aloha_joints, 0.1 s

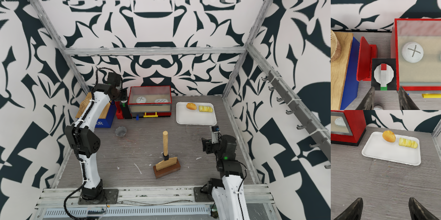R joints -9 32 29 -29 -14 -10, 248 -299 170, 84 12 -54, 15 -99 2, 69. L joints -12 118 124 -59 -7 -10, 522 218 234, 61 1 -80, 1 -100 0, 35. Camera -120 -47 884, 63 -1 -78, -2 -100 0
[-0.205, 2.060, 2.161, -1.022, -0.130, -0.181, 0.38, -0.155, 0.567, 0.501, -0.513, -0.252, -0.170, 0.75]

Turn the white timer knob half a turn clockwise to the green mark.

[-0.197, 2.070, 2.169, -1.044, -0.115, -0.170, 0.39, -0.155, 0.567, 0.501, -0.513, -0.252, -0.170, 0.76]
